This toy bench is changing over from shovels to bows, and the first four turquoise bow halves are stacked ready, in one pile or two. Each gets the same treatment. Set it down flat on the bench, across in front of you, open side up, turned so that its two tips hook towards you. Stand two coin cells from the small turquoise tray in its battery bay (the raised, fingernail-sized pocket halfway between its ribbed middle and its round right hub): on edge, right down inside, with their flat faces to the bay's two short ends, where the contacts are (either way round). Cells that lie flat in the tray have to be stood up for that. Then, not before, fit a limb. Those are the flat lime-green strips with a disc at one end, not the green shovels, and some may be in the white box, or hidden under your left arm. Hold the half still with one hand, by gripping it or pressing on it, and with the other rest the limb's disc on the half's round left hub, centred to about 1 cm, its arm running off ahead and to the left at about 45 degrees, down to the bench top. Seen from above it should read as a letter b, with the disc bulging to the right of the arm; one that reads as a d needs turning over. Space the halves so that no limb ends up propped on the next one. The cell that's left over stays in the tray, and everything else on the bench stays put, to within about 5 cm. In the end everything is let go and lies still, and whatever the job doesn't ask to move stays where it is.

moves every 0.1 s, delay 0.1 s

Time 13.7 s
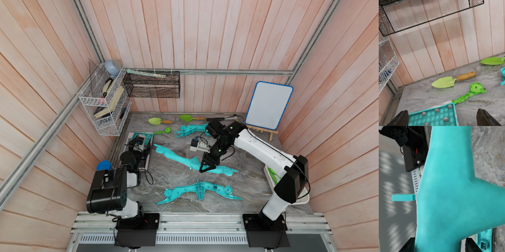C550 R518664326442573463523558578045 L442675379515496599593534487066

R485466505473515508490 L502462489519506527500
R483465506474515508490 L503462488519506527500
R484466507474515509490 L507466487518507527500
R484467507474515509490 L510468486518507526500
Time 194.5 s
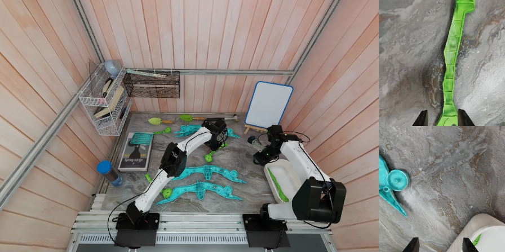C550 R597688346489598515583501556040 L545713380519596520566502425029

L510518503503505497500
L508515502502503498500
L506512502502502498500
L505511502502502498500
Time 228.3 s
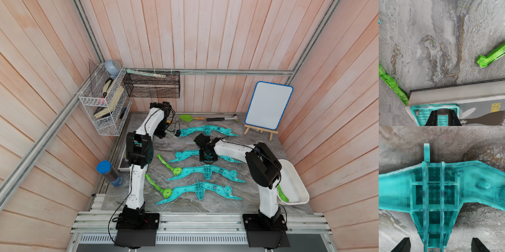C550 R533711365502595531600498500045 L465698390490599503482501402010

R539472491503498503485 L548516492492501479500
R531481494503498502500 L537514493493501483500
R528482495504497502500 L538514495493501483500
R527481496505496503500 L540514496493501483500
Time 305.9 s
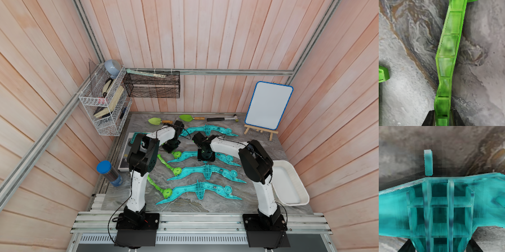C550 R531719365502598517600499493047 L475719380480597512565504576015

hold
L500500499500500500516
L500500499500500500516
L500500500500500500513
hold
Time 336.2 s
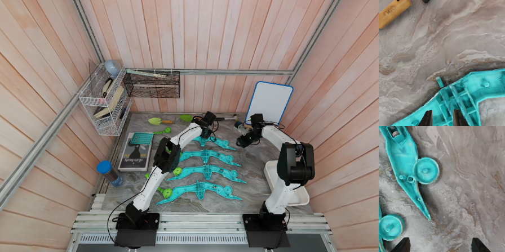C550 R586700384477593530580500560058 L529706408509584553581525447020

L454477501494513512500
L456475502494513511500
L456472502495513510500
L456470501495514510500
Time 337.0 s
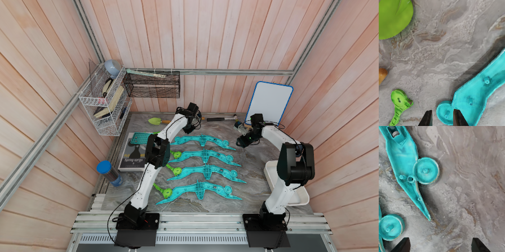C550 R586700384477593530580500560058 L498702413495591542560537429020

L458477494494514507500
L457478492494515507500
L460479491494515506500
L459483487492515506500
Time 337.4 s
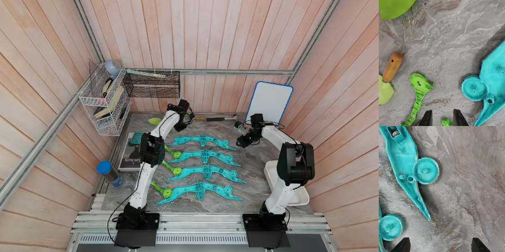C550 R586700384477593530580500560058 L484698413490592538548538421020

L458488485491516506500
L461491483490515505500
L460492482489515505500
L460492481490516504500
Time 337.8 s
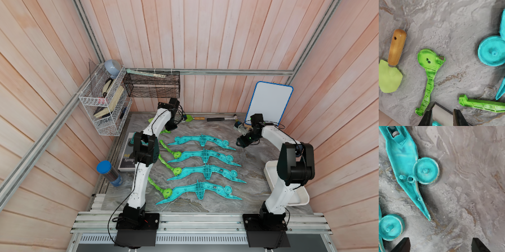C550 R586700384477593530580500560058 L472698412487594533537535414020

L462493479490516503500
L461493477489516503500
L462493479489516502500
L464495477489516501500
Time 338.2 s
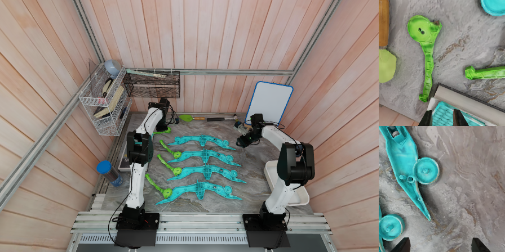C550 R586700384477593530580500560058 L456699408484595525523528407020

L463497474488516501500
L463497473488516501500
L464495475488516501500
L464496474488516501500
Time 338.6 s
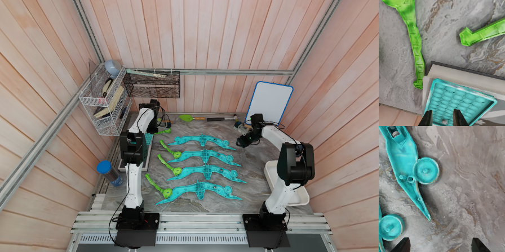C550 R586700384477593530580500560058 L444701404482597518512520403020

L464496474488516501500
L467497474488515501500
L475494478490512500500
L481496481492510500500
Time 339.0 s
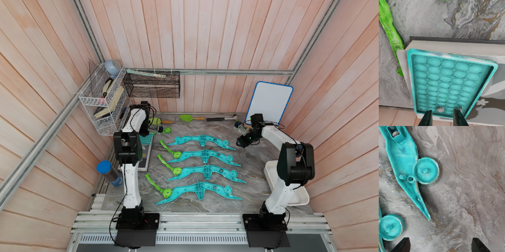C550 R586700384477593530580500560058 L431703399481598510498510401020

L486498483493508499500
L487500484494507499500
L488499487496505499500
L489498489497504499500
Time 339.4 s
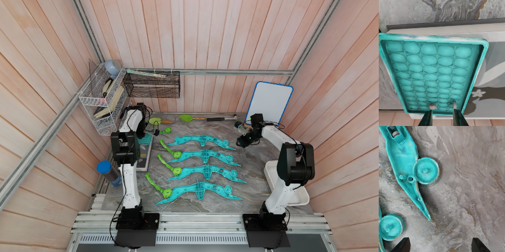C550 R586700384477593530580500560058 L426705396480598506492504400020

L491495491498504499500
L492493493498503499500
L492494492498503499500
L492495491498502499500
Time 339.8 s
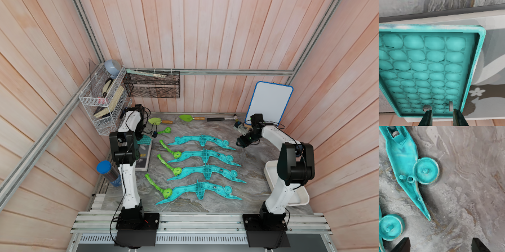C550 R586700384477593530580500560058 L424707395479598505489503401020

L494495492498502498500
L496493492498501498500
L498491494
L499491494
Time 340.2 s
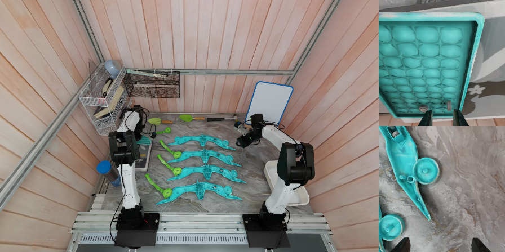C550 R586700384477593530580500560058 L422708395479598504488502401020

L499491494
L500491494
L500491494
L500491496
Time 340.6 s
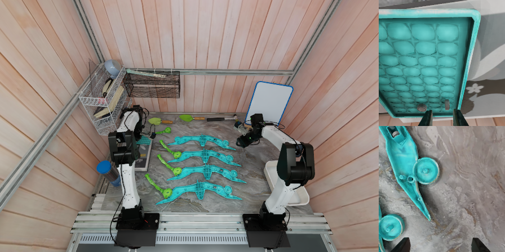C550 R586700384477593530580500560058 L421707394479598503488500401020

L501493498
L502496499
L502500499
L502502500
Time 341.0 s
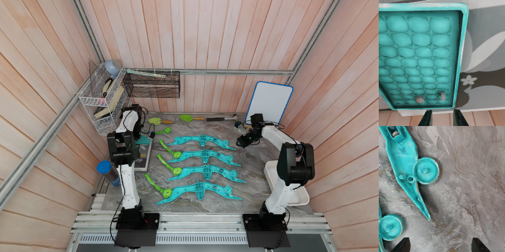C550 R586700384477593530580500560058 L421705393479598503488501401020

L501502500
L501502500
L501502500
L500502500
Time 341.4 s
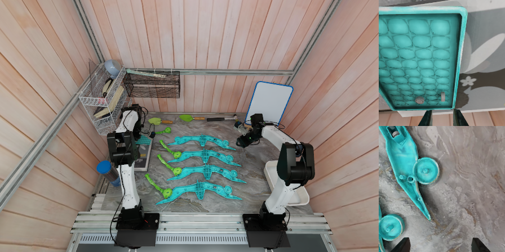C550 R586700384477593530580500560058 L422705393480598503488501401020

hold
L500502500
L500502500
hold
L499505501496500500500
L499508501492501501500
L498512502488501501500
L498521497484501501500
L499523491484501501500
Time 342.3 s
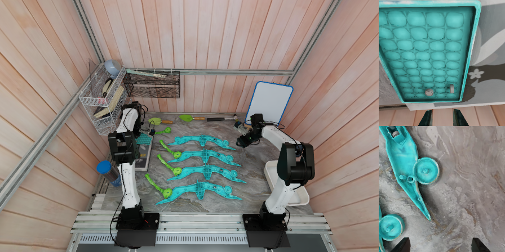C550 R586700384477593530580500560058 L421704397480598501488499401020

L500520487487501501500
L500515487490501501500
L499514492493501502500
L499516493494501502500
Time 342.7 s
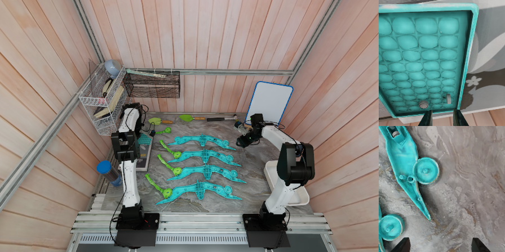C550 R586700384477593530580500560058 L421706395480598495488492401020

L498517494494501502500
L498519494495501501500
L498517496496501501500
L498516497496501501500
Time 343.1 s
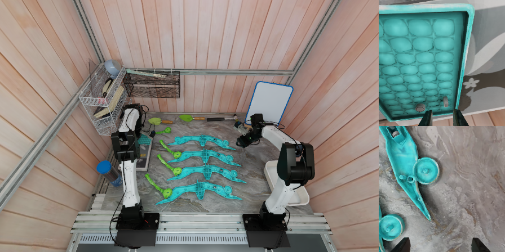C550 R586700384477593530580500560058 L421708393480598492487490401020

L498511499497501502500
L498510499497501502500
L498510499497501502500
L498510499497501502500
L499510499497500501500
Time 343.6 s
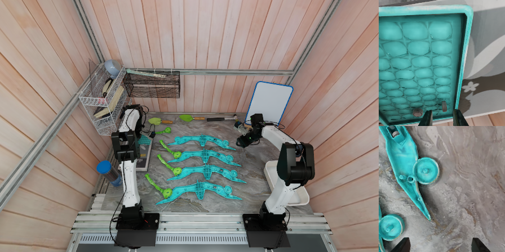C550 R586700384477593530580500560058 L421708393480598492487489401020

L499509499
L500506500
L500501500
hold
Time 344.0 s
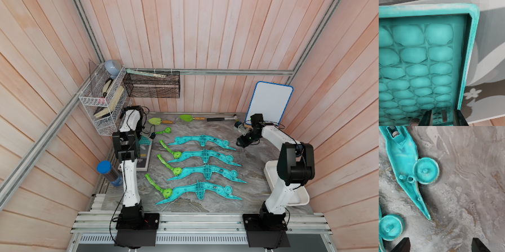C550 R586700384477593530580500560058 L420711393479597490487487402020

hold
hold
L501500500500500500485
L501500500500500500485
L500500499500500500494
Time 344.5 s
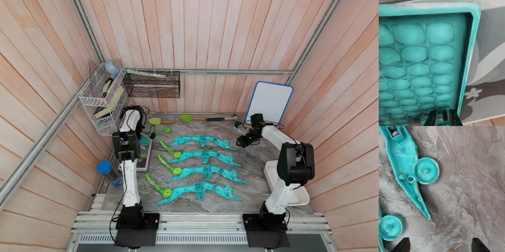C550 R586700384477593530580500560058 L420711393479597490487487402004

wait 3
L501495500
L500490499
L502473500502500500500
L504458500504500501500
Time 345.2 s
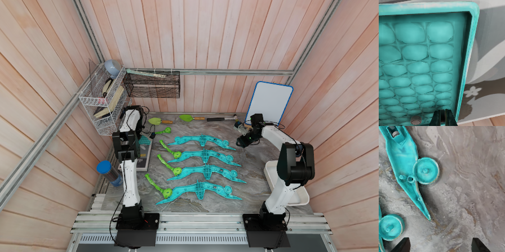C550 R586700384477593530580500560058 L420710393479597490487487402004

L504463498503500501500
L503475495
L503484494
L502485497
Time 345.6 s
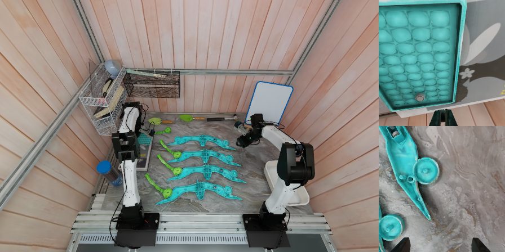C550 R586700384477593530580500560058 L420704394479597491487488402004

L502485499
L501485500
L501487500
L501489500
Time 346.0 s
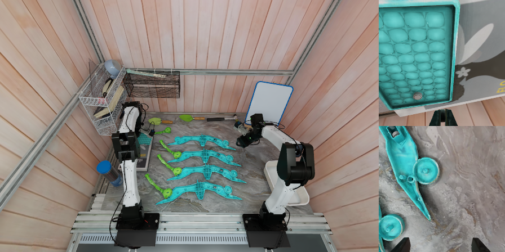C550 R586700384477593530580500560058 L421702393478597491487488402004

L500491500
L500494501
hold
hold
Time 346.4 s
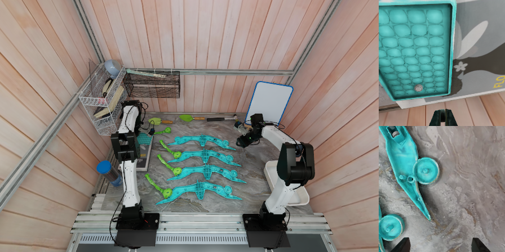C550 R586700384477593530580500560058 L421699393478597493487490401004

L500503500
L500503500
L500503500
L500503500
L500503500
L500503500
L500503500
L500503500
L515503501501496497500
L530504503503492494500
L542504504505488492500
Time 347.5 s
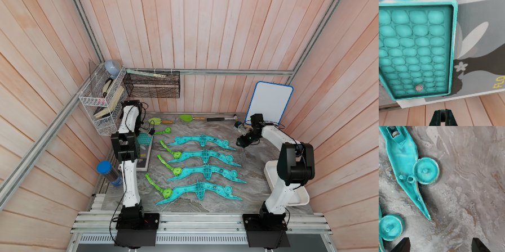C550 R586700384477593530580500560058 L423700393478597493490491401004

L550503506507486490500
L551499507508484489500
L548495508510483488500
L548494508510482488500
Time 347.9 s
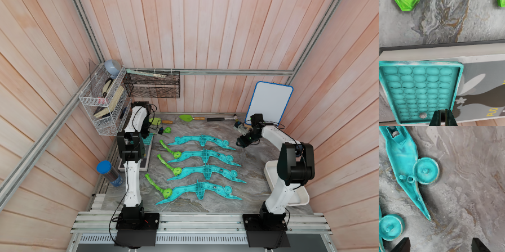C550 R586700384477593530580500560058 L438702394486599495500495400004

L549495508510482488500
L549496510510483488500
L551497511510483487500
L551497511510482487500
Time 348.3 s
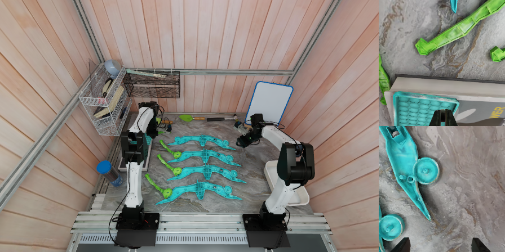C550 R586700384477593530580500560058 L451703394494600499513500401004

L549496512510482487500
L550495512510482487500
L550494513510482486500
L550494513510483486500
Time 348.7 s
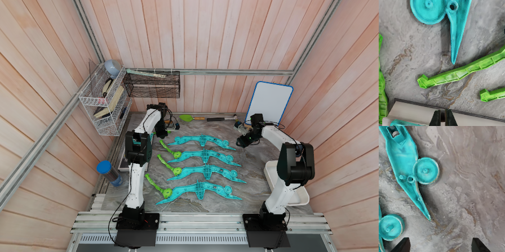C550 R586700384477593530580500560058 L468704394504600505530504405004

L550493514511483486500
L551493514511483486500
L551492515511483486500
L551491516511482486500
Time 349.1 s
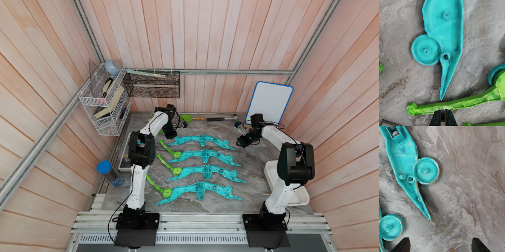C550 R586700384477593530580500560058 L482705394511599512543506410004

L551491517511482486500
L550491516511482486500
L551491516511483486500
L551490517511483485500
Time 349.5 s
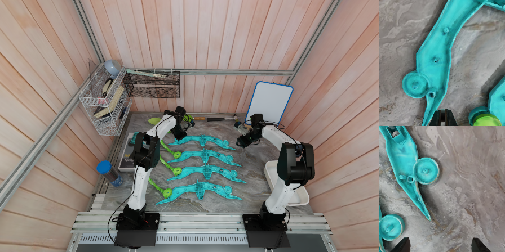C550 R586700384477593530580500560058 L495706395516597519555507417004

L550489518511483486500
L550489518511483486500
L549491518511482486500
L547494518511482487500
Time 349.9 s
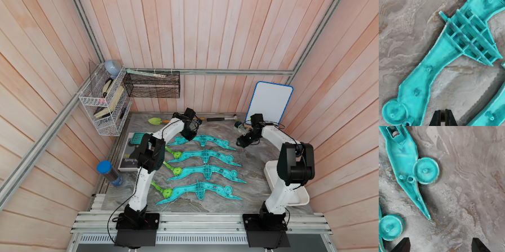C550 R586700384477593530580500560058 L511705396523593529567506426004

L547498518510482488500
L547501519510482488500
L546504520509482488500
L547506522510482488500
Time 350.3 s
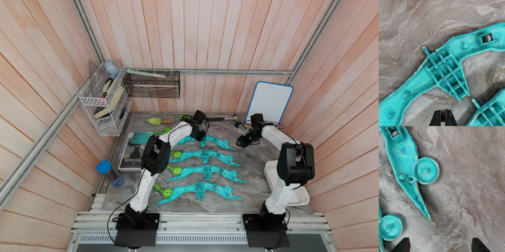C550 R586700384477593530580500560058 L528704397528588539579503438004

L546503523510482488500
L542501522510483489500
L534499521509486490500
L525505518508489492500
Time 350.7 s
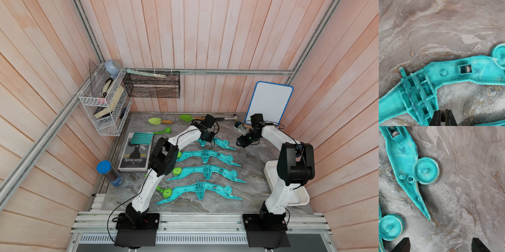C550 R586700384477593530580500560058 L541705398529583548586499449004

L518510517506491494500
L514513515506493495500
L513514514505494496500
L513511512505496496500
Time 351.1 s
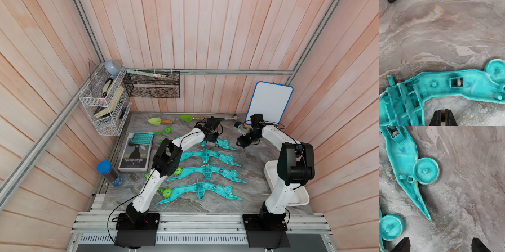C550 R586700384477593530580500560058 L544707399529581552589497455004

L513511511505496497500
L512512511505497497500
L511513511505497497500
L511511511505497497500
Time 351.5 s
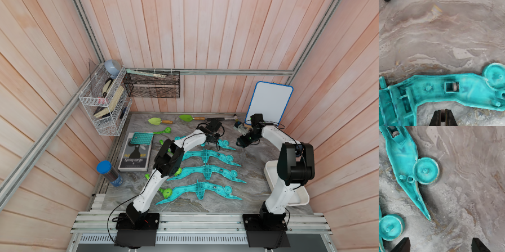C550 R586700384477593530580500560058 L547709399529580553590496457004

L509510510504497498500
L507510509503498499500
L505508509503499499500
L505505510504499498500
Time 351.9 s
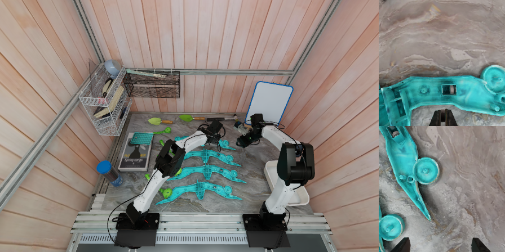C550 R586700384477593530580500560058 L548711399528580554591496458004

L505503511504499498500
L505504511504499498500
L504504509503499499500
L502503507
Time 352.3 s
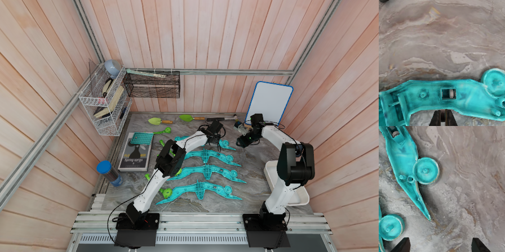C550 R586700384477593530580500560058 L549712401529578555591496458004

L501499504
L501496503
L500496502
L500497501
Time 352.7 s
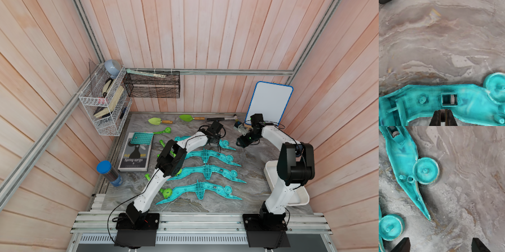C550 R586700384477593530580500560058 L549712402529577556591496459004

hold
hold
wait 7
L501504501
L503506502
